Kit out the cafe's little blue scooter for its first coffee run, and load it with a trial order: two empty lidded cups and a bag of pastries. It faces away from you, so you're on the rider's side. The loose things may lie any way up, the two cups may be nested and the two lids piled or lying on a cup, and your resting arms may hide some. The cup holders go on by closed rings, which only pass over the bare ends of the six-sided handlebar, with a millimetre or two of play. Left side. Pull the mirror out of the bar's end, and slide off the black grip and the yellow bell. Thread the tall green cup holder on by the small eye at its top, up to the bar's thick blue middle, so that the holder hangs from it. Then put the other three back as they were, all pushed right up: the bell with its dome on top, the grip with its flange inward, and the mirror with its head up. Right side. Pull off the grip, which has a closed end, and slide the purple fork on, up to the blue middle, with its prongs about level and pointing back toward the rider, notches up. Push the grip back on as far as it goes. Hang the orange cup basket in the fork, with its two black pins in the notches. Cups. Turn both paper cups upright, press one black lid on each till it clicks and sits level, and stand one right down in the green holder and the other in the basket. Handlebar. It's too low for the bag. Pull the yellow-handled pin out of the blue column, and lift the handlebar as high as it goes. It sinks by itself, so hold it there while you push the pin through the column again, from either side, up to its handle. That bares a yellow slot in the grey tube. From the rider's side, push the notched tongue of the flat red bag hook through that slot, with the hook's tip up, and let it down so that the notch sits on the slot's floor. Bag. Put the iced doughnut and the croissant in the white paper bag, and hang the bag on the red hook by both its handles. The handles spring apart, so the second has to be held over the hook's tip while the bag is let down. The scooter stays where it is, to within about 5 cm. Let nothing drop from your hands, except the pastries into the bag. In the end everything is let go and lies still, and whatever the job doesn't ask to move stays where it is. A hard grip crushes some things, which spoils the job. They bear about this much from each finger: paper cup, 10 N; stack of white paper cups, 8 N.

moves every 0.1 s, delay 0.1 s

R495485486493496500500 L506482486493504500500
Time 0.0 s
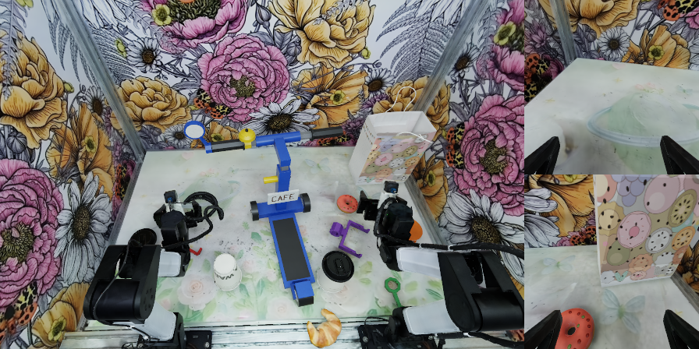C551 R601687381515522597599496486094 L433695374475526593596499526095

R490470472486493501500 L511465472486509500500
R486454462481490501500 L516447462482513500500
R483454460477488501500 L518449459477515500500
R482477458469487500500 L519473457468516501500
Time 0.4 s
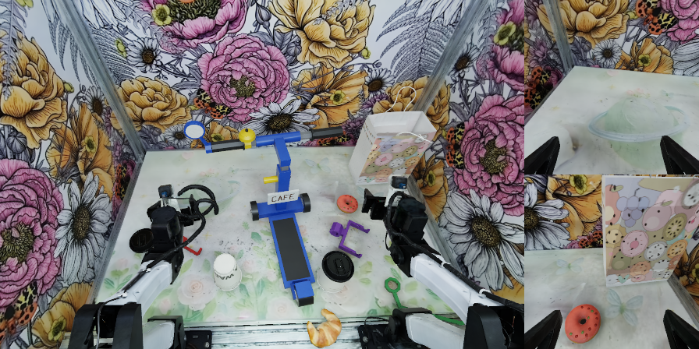C551 R598667373507525597600497493094 L436672367483527595598500517095

R482498455462486499500 L519493453461516501500
R482503453461486499500 L520498451460517501500
R481496451463485500500 L520491449463517501500
R481489451466485500500 L520483448466517501500
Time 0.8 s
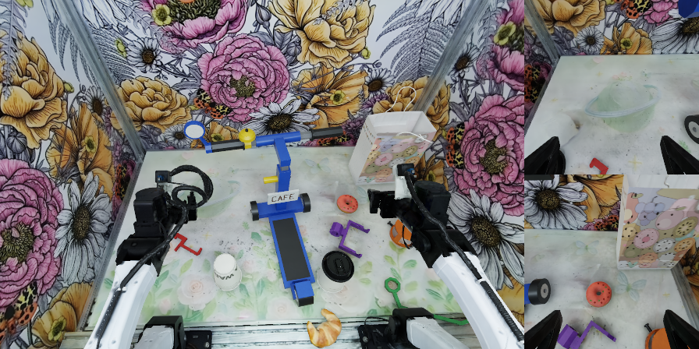C551 R593660362496552585600496507094 L442662357497554584600503502095

R481488451467485501500 L520480448468517500500
R486498461475489500500 L514492460475512500500
R491506471483493500500 L509504470482508500500
R495512480489496500500 L504512478488504500500
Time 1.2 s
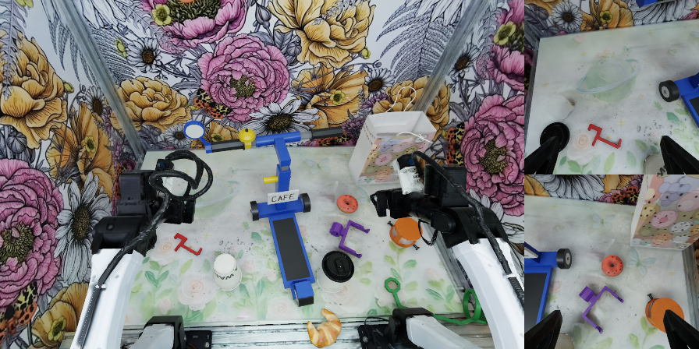C551 R590655353489570570599499517094 L447655347507571570599502489095

R496506488494497500500 L503507487493503500500
R497500494498497500500 L502499493
R497498497 L501496496
R497496498 L501494498
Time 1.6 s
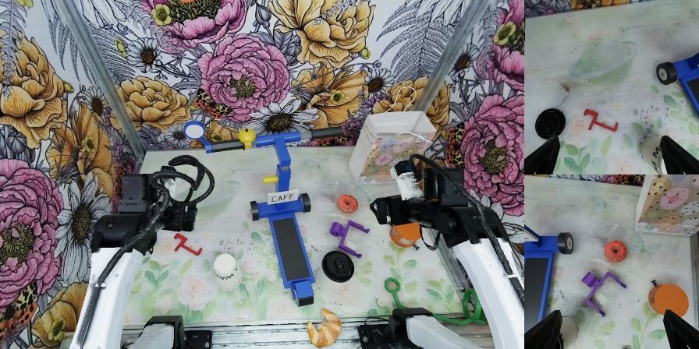C551 R589658350488574566598500518094 L447659344508576564599501486095

R498495500 L500494500
R499495501 L499495501
R499495501 L499497501
R500497501 L499498501
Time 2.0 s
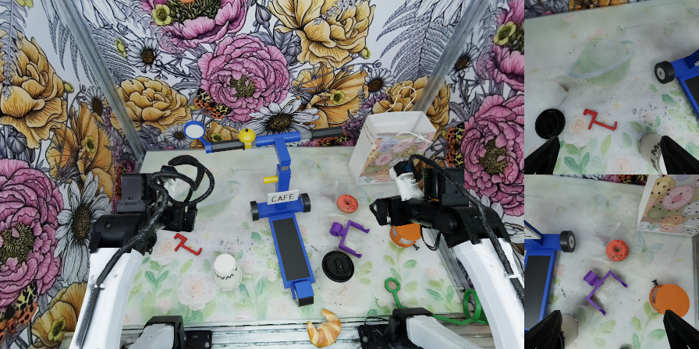C551 R589657349487574566598500519094 L447658344509576565599500486095

R500498501 L499498500
R500498501
R500498501
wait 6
L504495510507496497493
L509491520513493495493
L512488528518490492490
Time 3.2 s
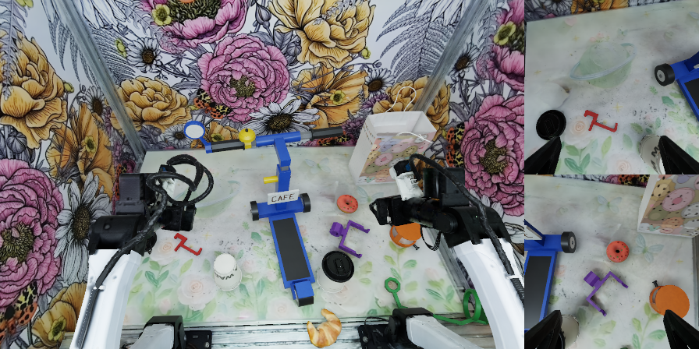C551 R589657349487574566598500520094 L448655345509572569599500488088

L512491532519488491494
L510490535519485490491
L509487536521484490494
L509484536522484489489
